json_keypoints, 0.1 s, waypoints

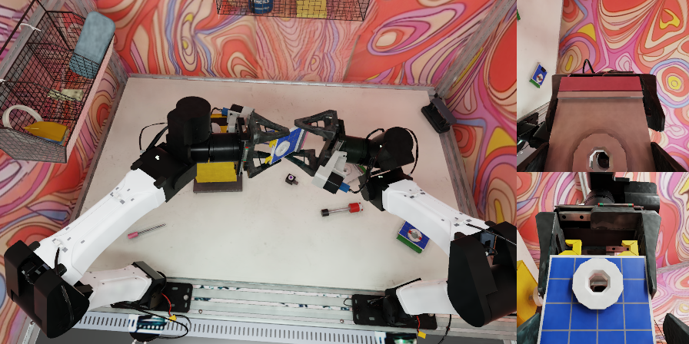R 280 -25 326, 4 99 15, 18 -15 97, 91. L 261 6 330, 22 -96 -19, 19 -14 97, 78. Camera -87 24 853, 48 3 -88, 6 -100 0
{"right": {"points": [274.9, -143.4, 308.4, 269.5, -16.3, 272.6, 289.7, -33.4, 380.1]}, "left": {"points": [235.3, 120.8, 352.0, 270.7, -1.2, 377.3, 252.1, 12.9, 282.4]}}

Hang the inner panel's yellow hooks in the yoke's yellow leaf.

{"right": {"points": [278.4, -139.3, 303.6, 272.0, -12.2, 268.0, 293.6, -29.3, 375.3]}, "left": {"points": [235.0, 120.6, 352.9, 266.4, 1.5, 357.1, 255.8, 10.0, 302.7]}}
